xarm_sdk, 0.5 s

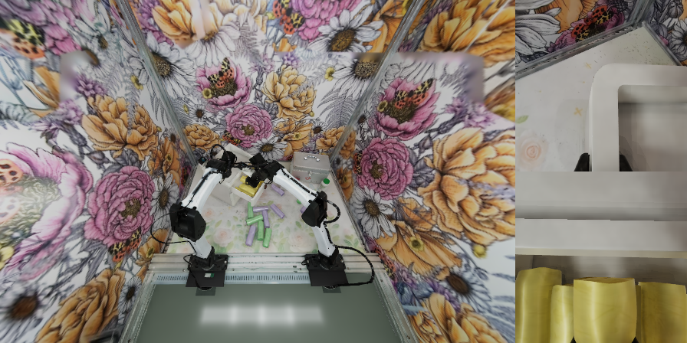R 375 104 220, 27 54 -80, 88 -48 -2, 25. L 388 309 263, 44 59 -68, 86 -50 12, 17. Camera -128 55 901, 65 -1 -76, -1 -100 1
right.set_servo_cartesian([375.3, 104.4, 220.3, -178.7, -36.9, 60.8])
right.set_gripper_position(223)
left.set_servo_cartesian([387.8, 308.7, 262.9, 170.3, -46.7, 66.6])
left.set_gripper_position(156)

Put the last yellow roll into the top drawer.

right.set_servo_cartesian([370.8, 95.3, 219.9, -179.1, -34.2, 60.6])
right.set_gripper_position(402)
left.set_servo_cartesian([387.8, 308.8, 262.9, 170.1, -46.6, 66.7])
left.set_gripper_position(28)
